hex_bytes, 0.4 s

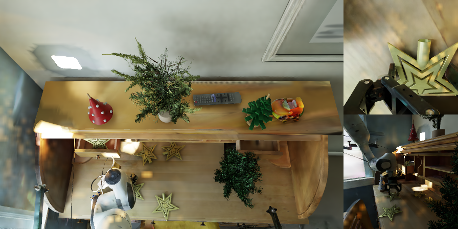R -285 1406 222, 0 100 1, 58 -1 81, 70. Camera 1413, -4 91 42, 100 4 0

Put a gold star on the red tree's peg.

8008354716B8751590A53
